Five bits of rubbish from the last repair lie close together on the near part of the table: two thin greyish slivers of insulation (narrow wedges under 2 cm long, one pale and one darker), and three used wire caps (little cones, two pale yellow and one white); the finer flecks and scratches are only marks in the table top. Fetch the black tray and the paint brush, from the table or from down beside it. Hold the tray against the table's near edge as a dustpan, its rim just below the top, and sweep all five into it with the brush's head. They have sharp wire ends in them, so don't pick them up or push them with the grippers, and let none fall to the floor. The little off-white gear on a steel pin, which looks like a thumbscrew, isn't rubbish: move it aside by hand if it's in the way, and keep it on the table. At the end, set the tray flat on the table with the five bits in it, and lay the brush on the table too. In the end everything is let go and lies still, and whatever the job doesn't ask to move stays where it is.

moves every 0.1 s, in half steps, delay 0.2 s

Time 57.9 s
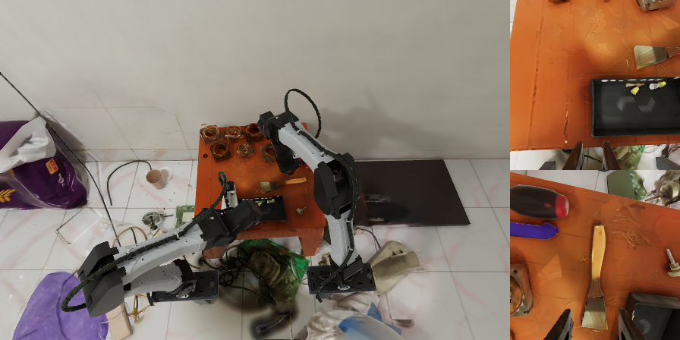C559 R528711376522597504525499403039 L483709337504576564600493503018

hold
hold
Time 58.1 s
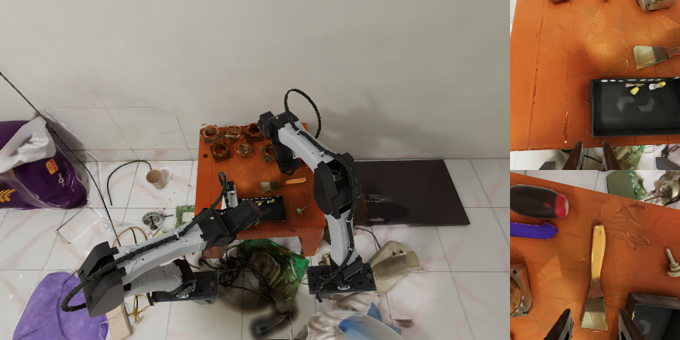C559 R528712376522597504525499403039 L483709337504576564600493503018

done
